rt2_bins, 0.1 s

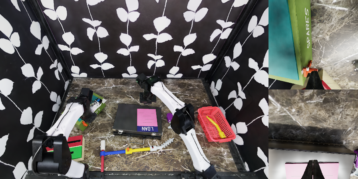R 426 -40 99, 13 0 -99, -2 -100 0, 0. L 299 316 122, 20 13 -97, -52 -83 -22, 0. Camera -114 51 893, 64 -1 -77, 0 -100 1

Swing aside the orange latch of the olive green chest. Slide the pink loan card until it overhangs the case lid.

0 128 128 128 128 128 128 255 130 129 122 128 128 128 255
